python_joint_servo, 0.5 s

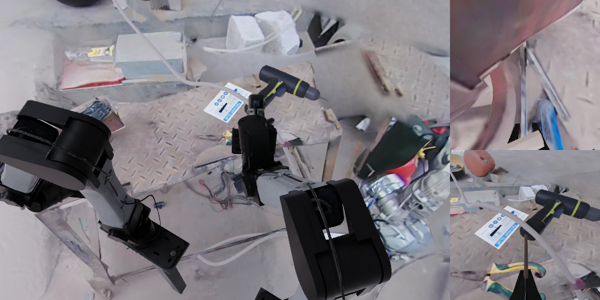R joints 46 98 44 28 16 7, 350 100 107, 79 44 -43, 49 -87 1, 3. L joints 108 89 33 -37 45 84, 55 420 15, 68 18 -71, 37 -92 12, 14. Camera -104 -88 771, 45 27 -85, 51 -86 0
right.servo_j([0.808, 1.704, 0.763, 0.483, 0.273, 0.123])
right.gripper.move(0.003)
left.servo_j([1.878, 1.553, 0.573, -0.638, 0.790, 1.465])
left.gripper.move(0.014)

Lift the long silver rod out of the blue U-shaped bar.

right.gripper.move(0.000)
left.servo_j([1.878, 1.561, 0.565, -0.639, 0.747, 1.465])
left.gripper.move(0.000)
